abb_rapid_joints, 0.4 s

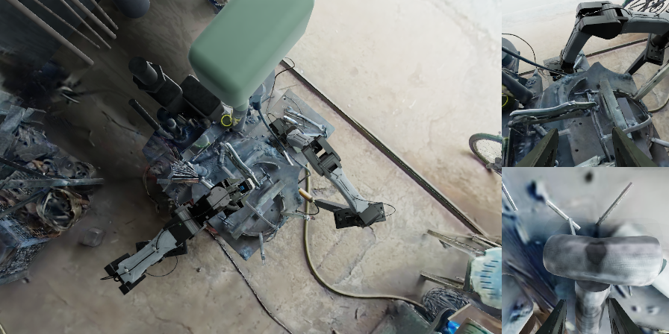R joints 30 170 108 -28 -9 5, 374 -170 548, -7 14 -99, 43 -89 -16, 43. L joints -61 91 96 -50 6 6, 197 37 1104, 25 -67 -70, -93 -36 1, 55. Camera 212 0 2073, 5 0 -100, -16 -99 -1
T_ROB_R: MoveAbsJ [30.4,169.9,108.0,-27.6,-9.3,4.7], vmax, fine, tool0;
T_ROB_R: g_MoveTo 43.0;
T_ROB_L: MoveAbsJ [-60.7,90.8,95.8,-50.1,6.2,5.5], vmax, fine, tool0;
T_ROB_L: g_MoveTo 54.8;

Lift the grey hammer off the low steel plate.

T_ROB_R: MoveAbsJ [30.4,170.1,108.2,-27.7,-9.1,4.7], vmax, fine, tool0;
T_ROB_R: g_MoveTo 6.9;
T_ROB_L: g_MoveTo 55.3;
